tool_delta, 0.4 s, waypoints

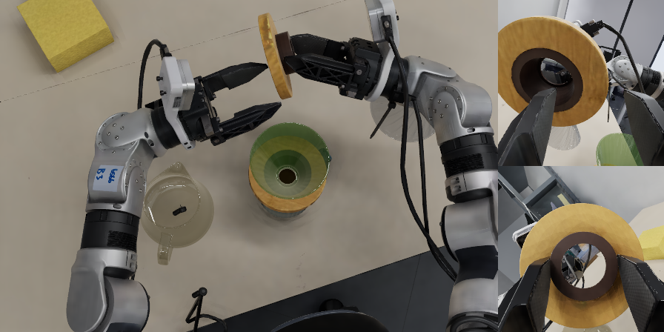R 50 698 328, -97 -19 17, 0 67 74, 48. L 17 695 284, 93 -19 32, 26 -26 -93, 51. Camera 925, 0 96 27, 100 0 0

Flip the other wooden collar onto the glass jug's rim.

R500500500500500500457 L501500531500499500501
